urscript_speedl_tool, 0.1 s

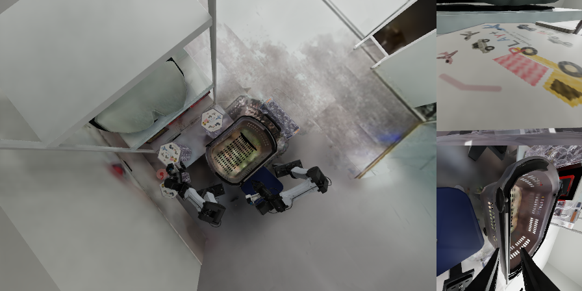R 230 1101 -187, -44 76 47, -48 -64 59, 34. L -302 1131 -45, -27 40 87, 96 0 29, 72. Camera 1449, 0 100 5, 100 0 0

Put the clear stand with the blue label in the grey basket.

speedl(in_tool([0.000, 0.000, 0.000, 0.00, 0.00, 0.00]), a=5) # right
rq_move(164) # right
speedl(in_tool([0.002, 0.022, -0.026, -0.08, -0.19, -0.14]), a=5) # left
rq_move(171) # left
